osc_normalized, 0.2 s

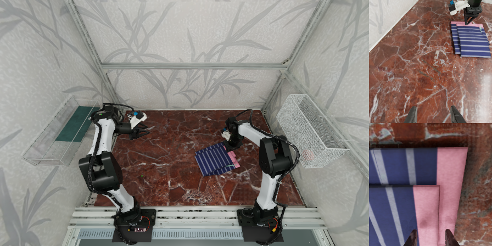R 360 -224 37, -1 0 -100, 34 -94 0, 28. L 370 263 240, 32 -77 -55, -92 -40 2, 35. Camera -114 49 887, 63 1 -77, 1 -100 -1

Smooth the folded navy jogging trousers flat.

[0.004, -0.002, 0.000, 0.014, -0.001, -0.004, 0.72, 0.000, 0.000, 0.000, 0.000, 0.000, 0.000, 0.22]
